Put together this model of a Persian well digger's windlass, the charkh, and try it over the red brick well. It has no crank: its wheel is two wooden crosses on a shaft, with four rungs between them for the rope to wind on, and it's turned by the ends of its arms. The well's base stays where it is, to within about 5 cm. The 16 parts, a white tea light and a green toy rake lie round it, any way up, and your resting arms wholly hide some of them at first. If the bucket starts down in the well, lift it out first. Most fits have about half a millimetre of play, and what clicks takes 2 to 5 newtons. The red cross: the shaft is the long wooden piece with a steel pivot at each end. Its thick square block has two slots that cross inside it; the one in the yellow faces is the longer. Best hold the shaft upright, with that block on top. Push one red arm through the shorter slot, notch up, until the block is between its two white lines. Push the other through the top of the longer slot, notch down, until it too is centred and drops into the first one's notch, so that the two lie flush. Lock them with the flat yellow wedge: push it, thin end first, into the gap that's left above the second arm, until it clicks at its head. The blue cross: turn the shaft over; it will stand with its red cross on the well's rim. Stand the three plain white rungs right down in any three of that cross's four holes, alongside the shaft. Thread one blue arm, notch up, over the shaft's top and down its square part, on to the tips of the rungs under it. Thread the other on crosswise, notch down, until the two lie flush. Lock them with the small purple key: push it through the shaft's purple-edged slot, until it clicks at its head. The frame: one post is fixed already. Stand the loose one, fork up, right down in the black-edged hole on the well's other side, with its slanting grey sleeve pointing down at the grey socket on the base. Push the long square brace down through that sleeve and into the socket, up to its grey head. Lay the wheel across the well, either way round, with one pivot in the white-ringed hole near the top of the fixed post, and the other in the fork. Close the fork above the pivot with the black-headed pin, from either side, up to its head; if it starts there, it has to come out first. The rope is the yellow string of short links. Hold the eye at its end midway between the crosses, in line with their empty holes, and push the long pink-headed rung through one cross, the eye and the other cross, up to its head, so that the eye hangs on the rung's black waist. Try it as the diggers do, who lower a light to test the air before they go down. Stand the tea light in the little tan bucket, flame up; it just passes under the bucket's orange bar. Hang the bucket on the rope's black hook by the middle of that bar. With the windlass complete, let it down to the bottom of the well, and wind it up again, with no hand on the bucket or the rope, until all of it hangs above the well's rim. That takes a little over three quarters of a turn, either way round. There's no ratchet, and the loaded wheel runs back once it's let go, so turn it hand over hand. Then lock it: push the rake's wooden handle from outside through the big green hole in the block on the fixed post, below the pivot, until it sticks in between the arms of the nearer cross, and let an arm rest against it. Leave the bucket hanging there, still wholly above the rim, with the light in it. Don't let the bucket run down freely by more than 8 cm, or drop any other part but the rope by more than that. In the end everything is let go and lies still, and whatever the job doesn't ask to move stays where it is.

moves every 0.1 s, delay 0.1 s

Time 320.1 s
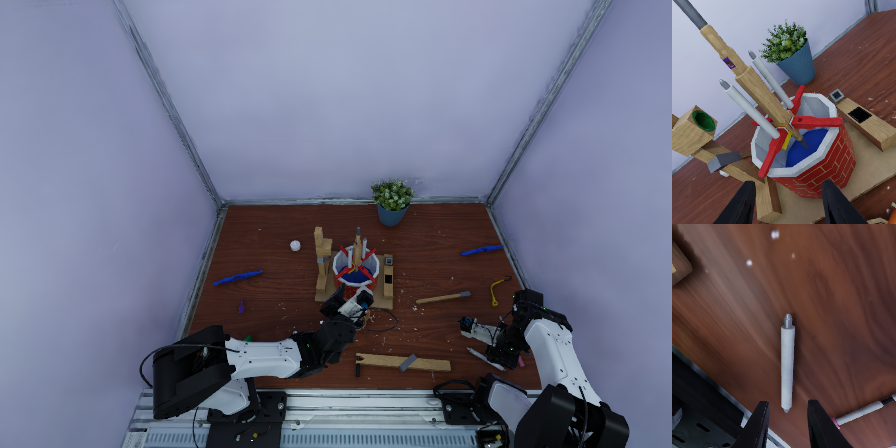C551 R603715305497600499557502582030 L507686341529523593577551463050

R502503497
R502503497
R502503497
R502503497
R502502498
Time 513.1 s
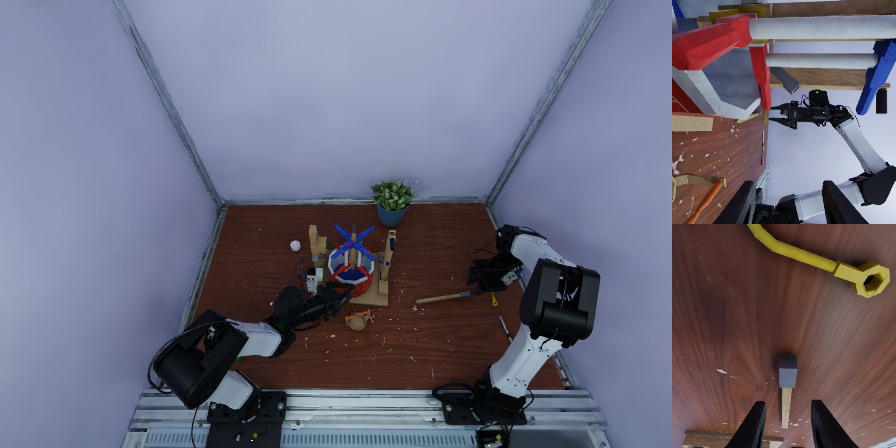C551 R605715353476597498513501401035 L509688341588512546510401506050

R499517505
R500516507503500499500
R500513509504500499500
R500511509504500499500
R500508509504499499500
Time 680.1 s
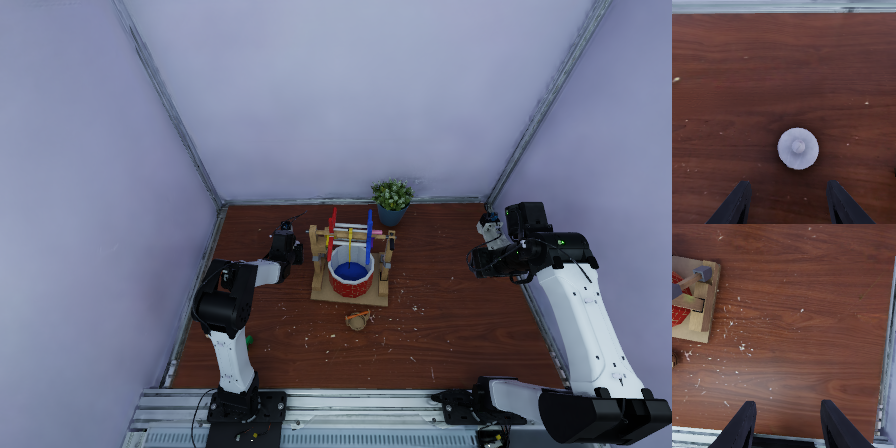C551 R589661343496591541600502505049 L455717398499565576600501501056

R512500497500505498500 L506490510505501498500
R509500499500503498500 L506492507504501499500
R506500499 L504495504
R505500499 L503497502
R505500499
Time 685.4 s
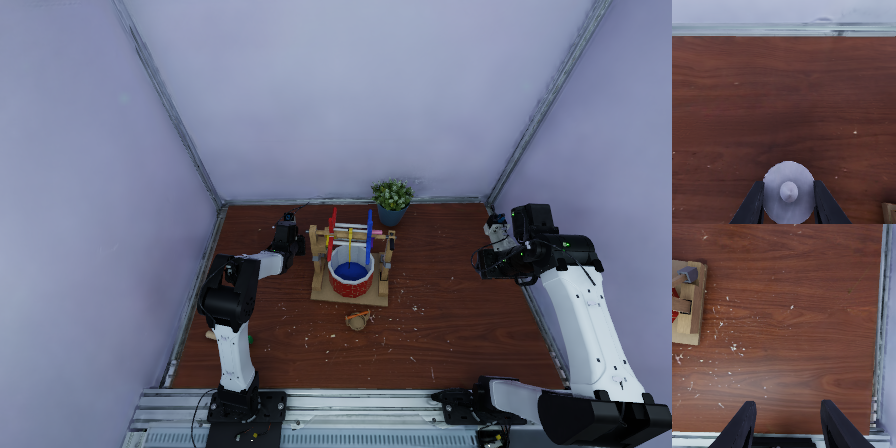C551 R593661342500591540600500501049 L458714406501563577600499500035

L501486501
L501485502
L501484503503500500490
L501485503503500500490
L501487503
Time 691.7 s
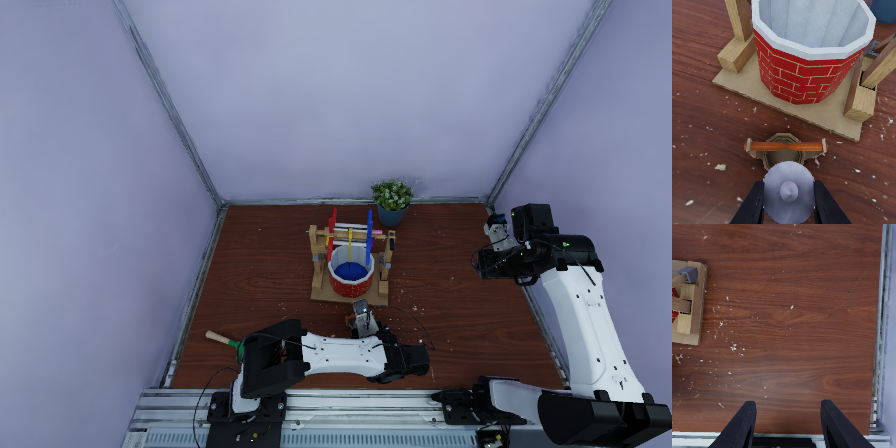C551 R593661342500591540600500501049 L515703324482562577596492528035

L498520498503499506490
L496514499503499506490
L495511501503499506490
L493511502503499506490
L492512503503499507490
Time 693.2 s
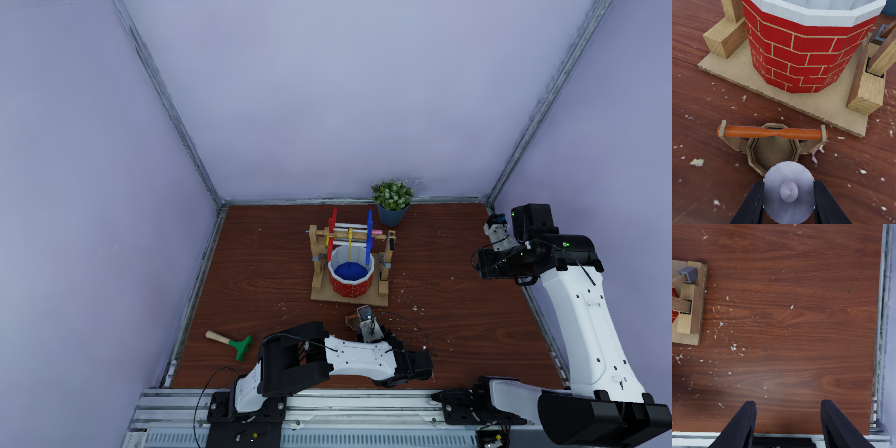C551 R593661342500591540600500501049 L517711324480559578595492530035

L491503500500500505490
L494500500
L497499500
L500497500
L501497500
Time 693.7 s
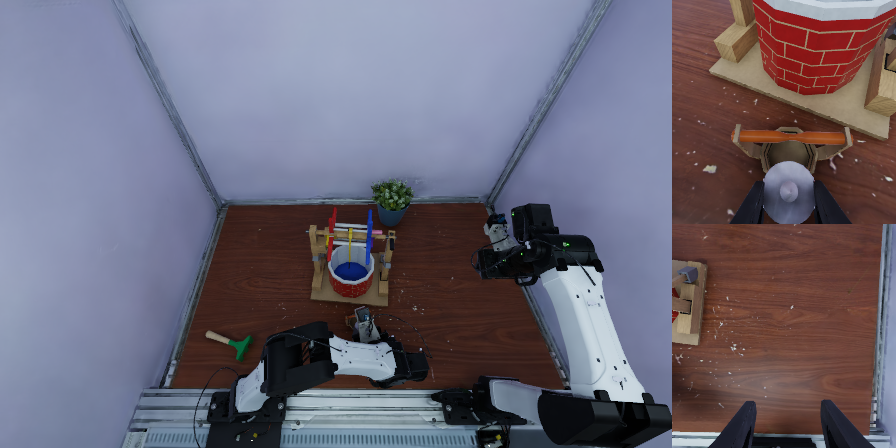C551 R593661342500591540600500501049 L514713324476557578595498531035

L502497500
L502497500
L502497500
L502497500
L501497500
L501497500
L501498500
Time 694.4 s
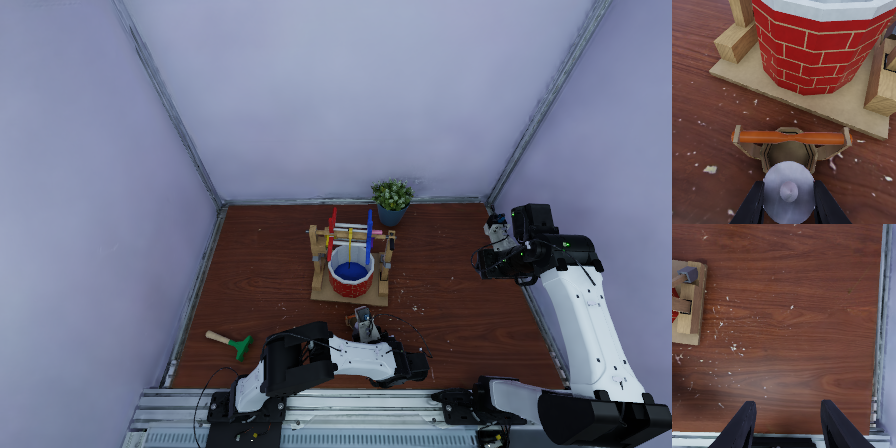C551 R593661342500591540600500501049 L514713324476558578595498530035

hold
hold
hold
L501503504
L501505508500501500490
L500507511
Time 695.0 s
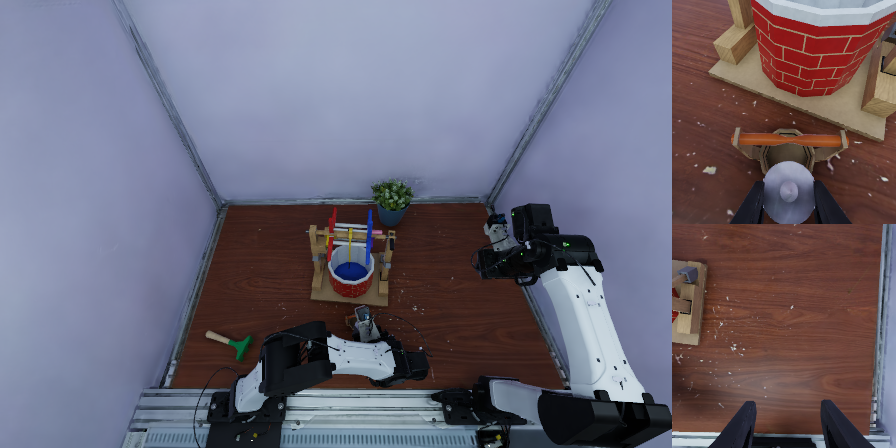C551 R593661342500591540600500501049 L514712325477558578595497530035

L499508512
L499507512
L500507511
L501504508
L504502506
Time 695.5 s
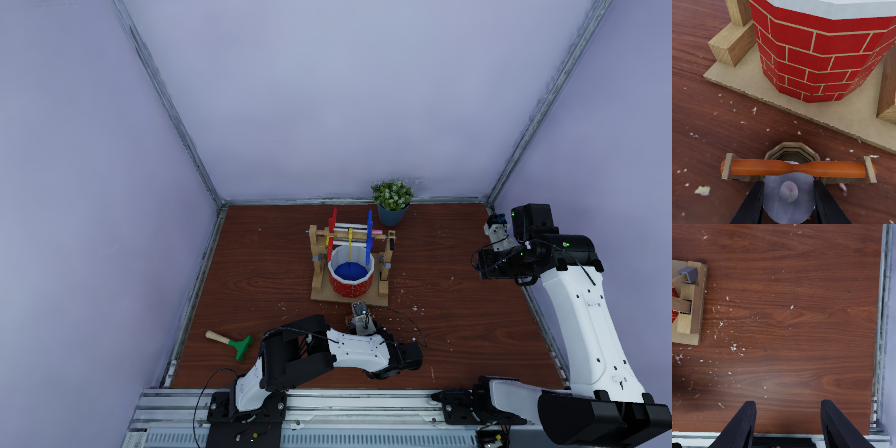C551 R593661342500591540600500501049 L512716329476558578595499530035

L504502504
L503503504
L502504505
L502505505
L502506504
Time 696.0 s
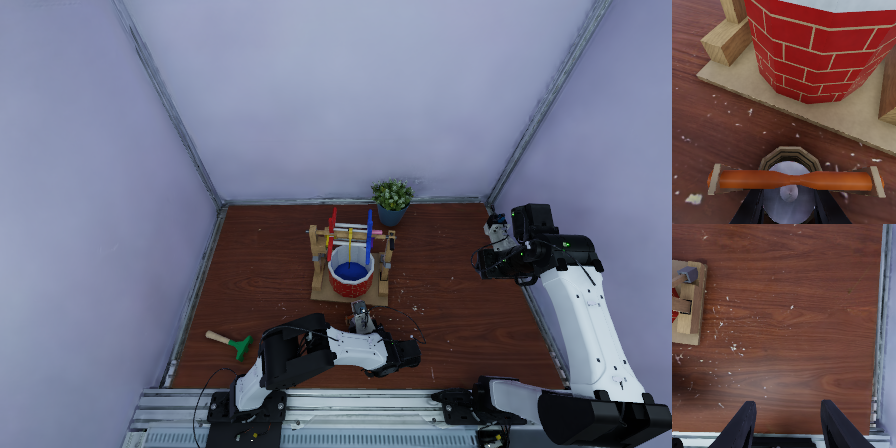C551 R593661342500591540600500501049 L512717331477559578595498530035

L501508503
L500509502501500501490
L500507502
L500506502
L500507502
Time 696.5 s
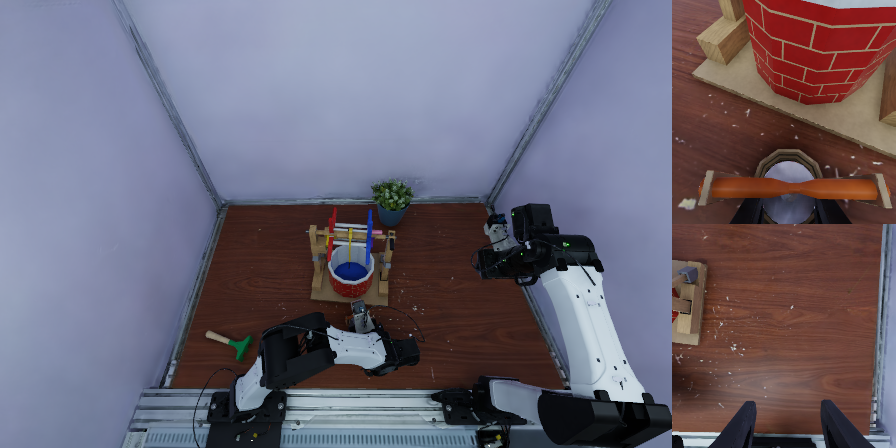C551 R593661342500591540600500501049 L512718331478559578595497530035

L500506502
L500506501
L500507501
L500507501
L500506500
L500503500
L500502499
L500502499
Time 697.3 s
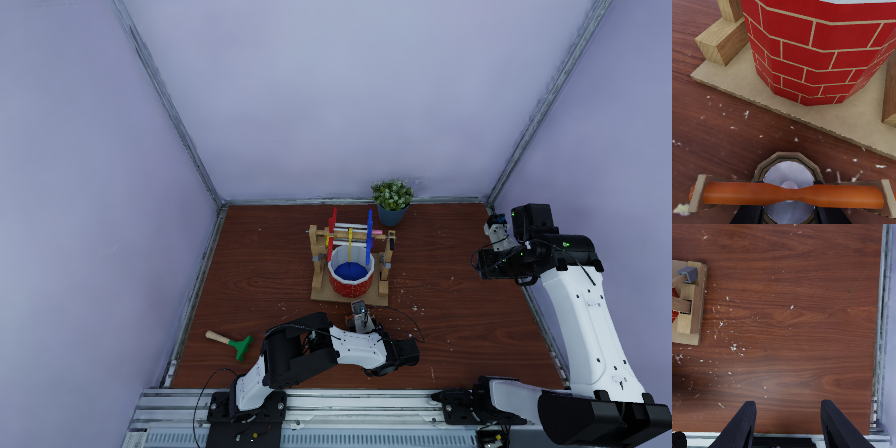C551 R593661342500591540600500501049 L512719332477557579595497530035

L500502499
L500502499
L500502499
L501502499
L500502499
L500502499
L500502499
L500502499
L500502499499500500514
L500502499499500500505
L500502499
L500503498
L499503498
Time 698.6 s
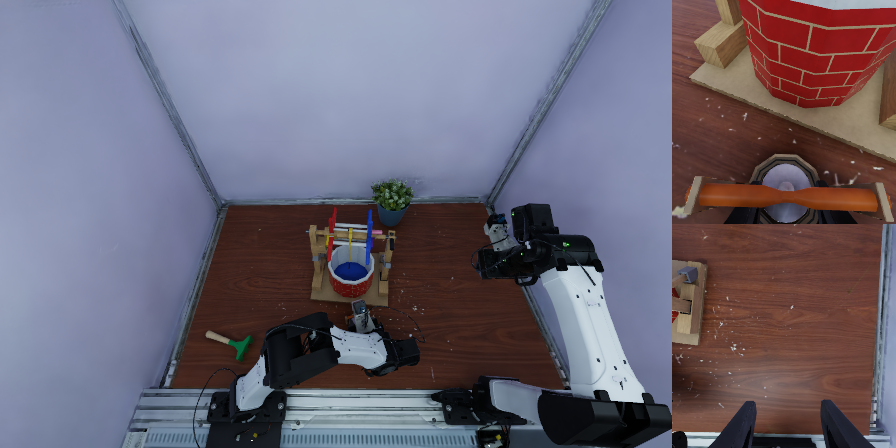C551 R593661342500591540600500501049 L513719332477556580595497530040

L499503498
L499503498
L499502498
L499502498
L499502498
L499502498
L499502498
L499502498
L499502498
L499502499
L499502499
L499502499
L499501499
L499501499
L499502499
L502496491
L504491483
L504484478500501502500
L507477475502502503500
L507476480505505504500
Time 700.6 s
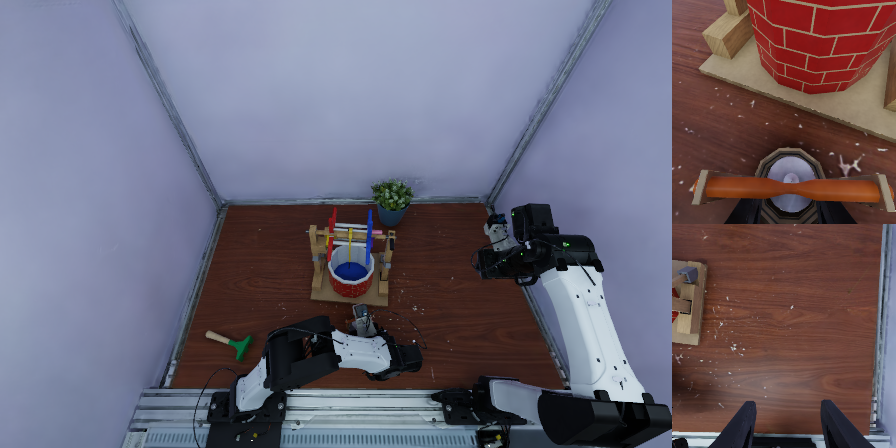C551 R593661342500591540600500501049 L513719327475560576596503529040

L508473487508508504500
L506474497511512508500
L507474504513516510500
L506475509515520513500
L507474512517522514500
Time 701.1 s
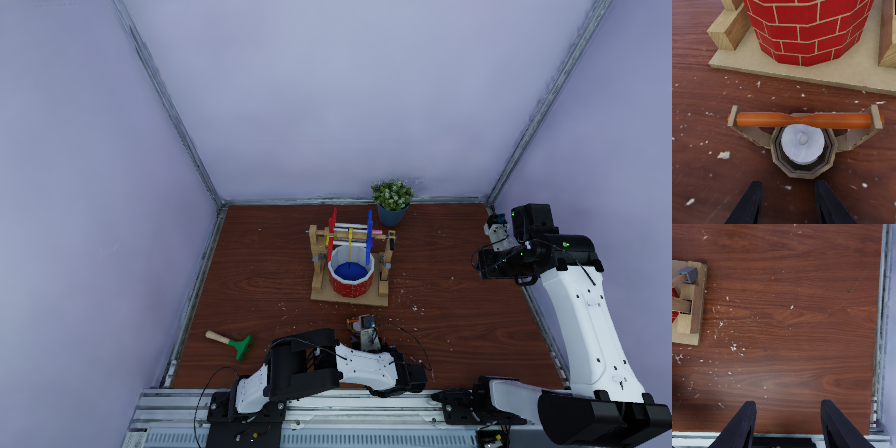C551 R593661342500591540600500501049 L512719319475560576597518518040

L513471513518524512500
L518467513519524509500
L520464512519524508500
L521462511520524508500
L521461510520523508500
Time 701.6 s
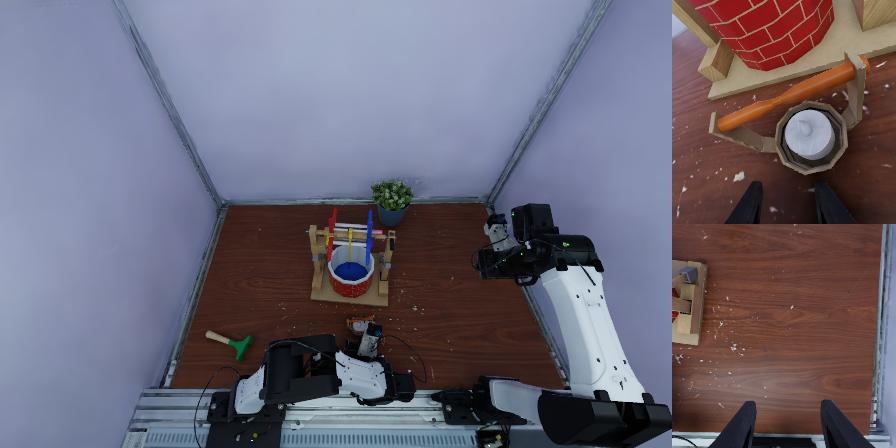C551 R593661342500591540600500501049 L509721319482552584590543493040

L520461509521522508500
L520460508521521508500
L519458506522520508500
L517457505522519508500
L516456504522518508500
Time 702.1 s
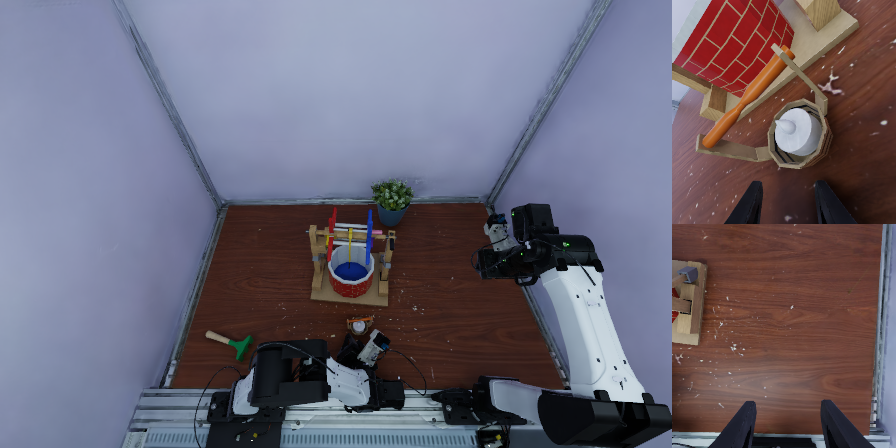C551 R593661342500591540600500501049 L509721319496544590571564472040

L514456503522516508500
L513455502522515507500
L511455501522514507500
L508455501522513507500
L506455502521511507500
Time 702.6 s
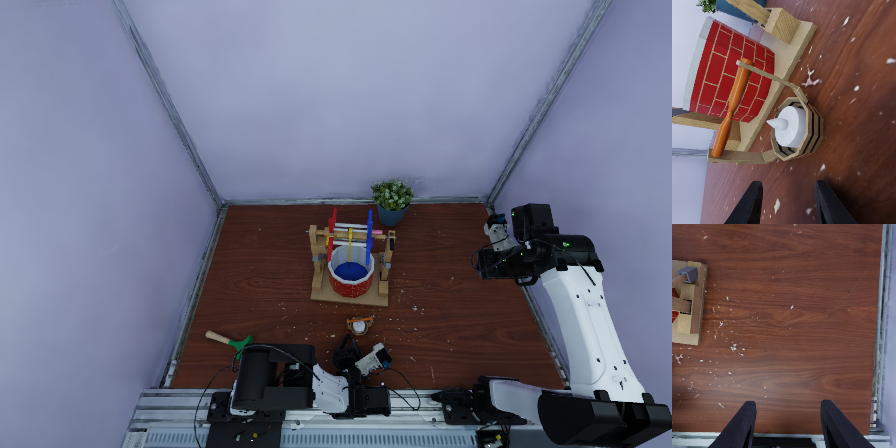C551 R593661342500591540600500501049 L507720317510536593541583463040

L505454502521510507500
L504454503521509507500
L502454504520508506500
L503455508519505503500
L504454511517502499500
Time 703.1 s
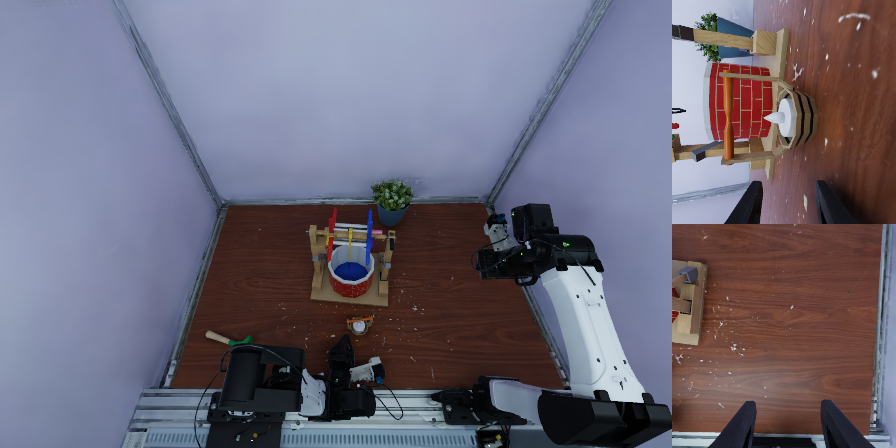C551 R593661342500591540600500501049 L504718316522530593506595468040

L506456512514500495500
L505460514512498491488
L504463514510496488488
L504466515508495487494
L503469513507494486500
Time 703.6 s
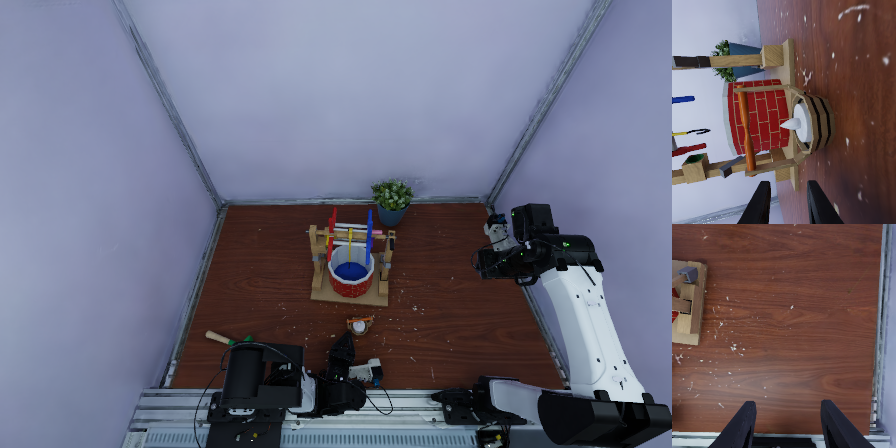C551 R593661342500591540600500501049 L505714319528524593492597477028

L501471510506493486500
L499473507506493486500
L498474506506492485500
L497474506506492485500
L497474507505492485500
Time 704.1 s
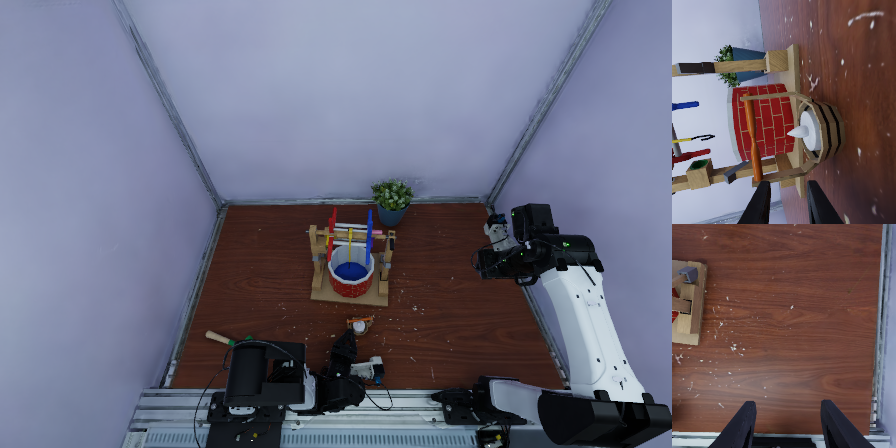C551 R593661342500591540600500501049 L507713320529523593491597478028

L496475506505492486500
L495478506504492488500
L496482504504494490500
L497487503503496493500
L498493502501497496500
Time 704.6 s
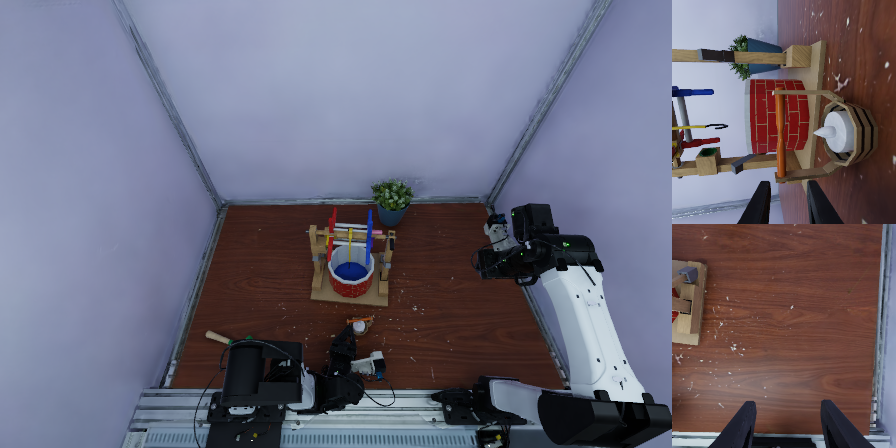C551 R593661342500591540600500501049 L506708321526517595502598482028

L499498501
hold
L501502499
L501503499
L502502499
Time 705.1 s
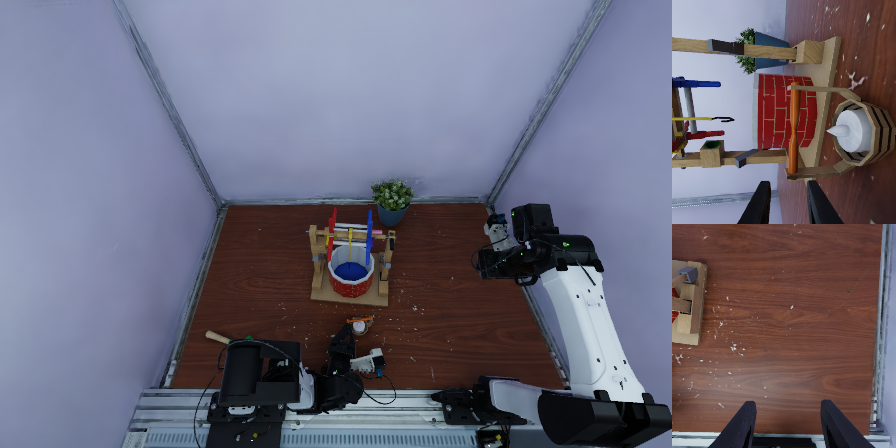C551 R593661342500591540600500501049 L505707322524515596505598483028

L502501499
L503500500
L503499500
L502499500
hold
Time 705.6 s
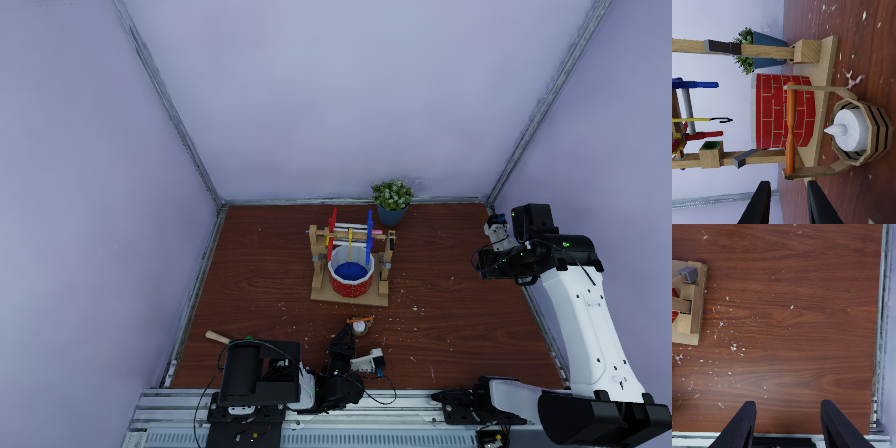C551 R593661342500591540600500501049 L506707322524516596505598482028

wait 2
L502501501500503500500
L503501503500505500500
L507501505501510500500
L510502506502514501500
L509503504502513501500
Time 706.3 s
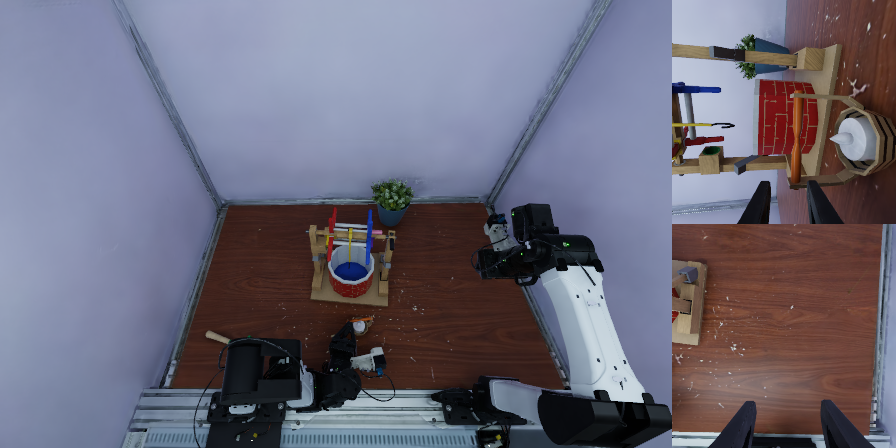C551 R593661342500591540600500501049 L507707323529516595505598482028

L509502504502510501500
L507501505501508500500
L504504505501506501500
L501505505501504502500
L500506505501503502500
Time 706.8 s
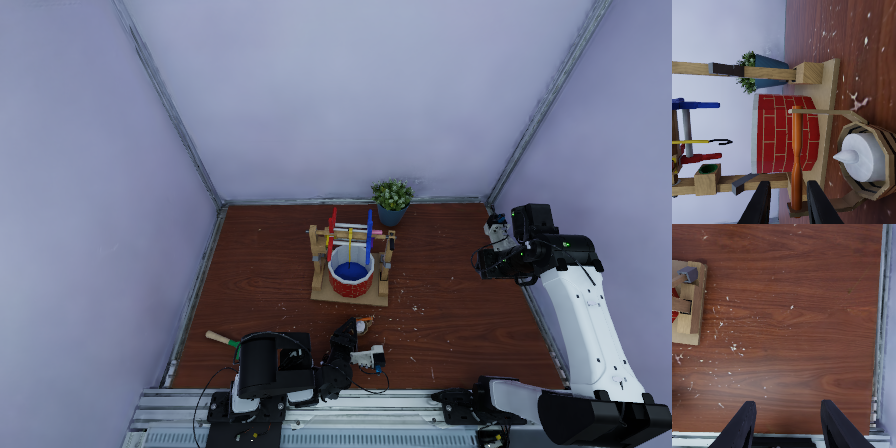C551 R593661342500591540600500501049 L509707326537515592504598483028

L499506506500501502500
L498507507
L499506504
L500506502
L500505500
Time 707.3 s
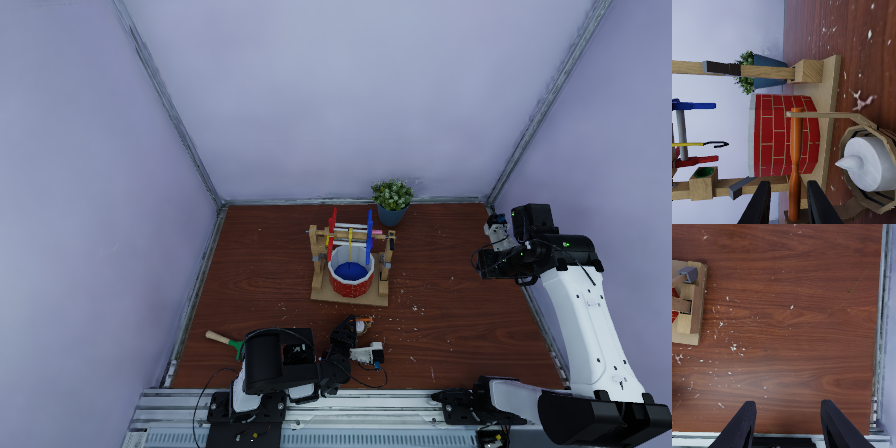C551 R593661342500591540600500501049 L509708329537515592503598482028

L500504500
L500504500
L500504500
L500503500
hold
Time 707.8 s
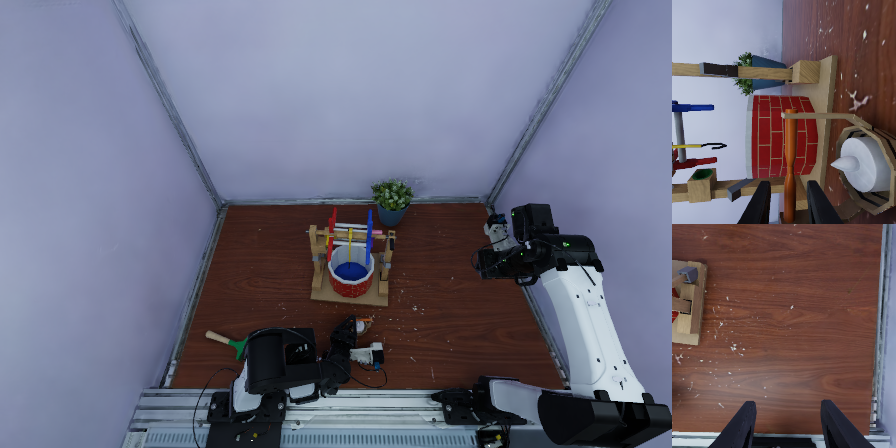C551 R593661342500591540600500501049 L509709329538516591502598482028

hold
hold
hold
hold
L499501500500500501472
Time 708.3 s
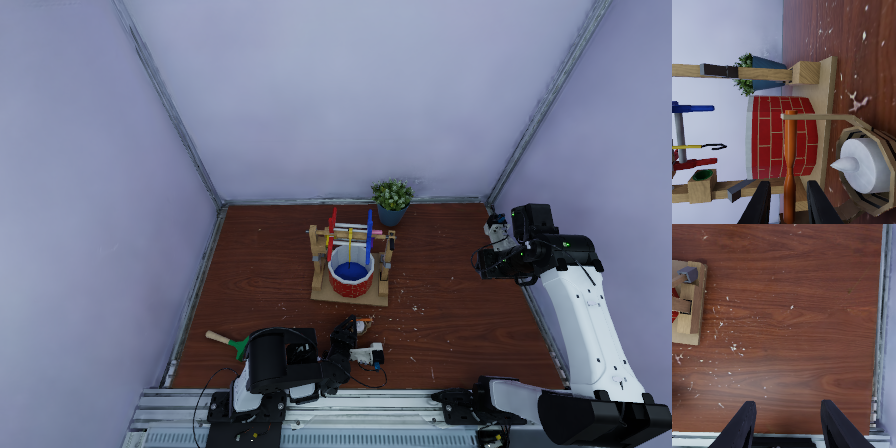C551 R593661342500591540600500501049 L509708329538515591502598483028

L499501500500500501472
L499501500500500501490
L499501500500500500494
L499500500500500500494
L499500500500500500494
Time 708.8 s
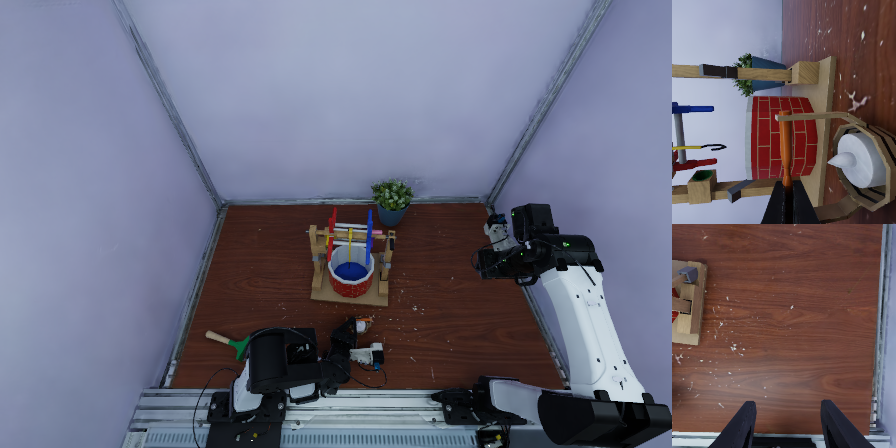C551 R593661342500591540600500501049 L509709329538515591502598483008

L499491500
L499481499
L499469499
L500461500
L500467500
